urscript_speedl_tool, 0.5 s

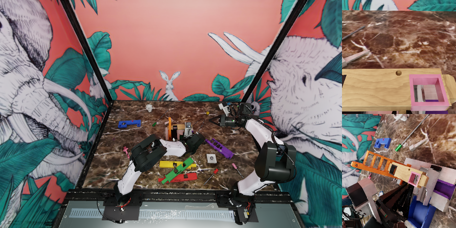R 250 662 504, -84 42 35, 53 76 38, 0. L 108 791 509, -6 40 91, 100 1 6, 8. Camera 874, 1 77 64, 100 -1 0

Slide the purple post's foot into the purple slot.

speedl(in_tool([0.000, 0.000, 0.000, 0.00, 0.00, 0.00]), a=5) # right
rq_move(255) # right
speedl(in_tool([-0.001, -0.025, 0.001, 0.00, 0.00, 0.00]), a=5) # left
rq_move(255) # left
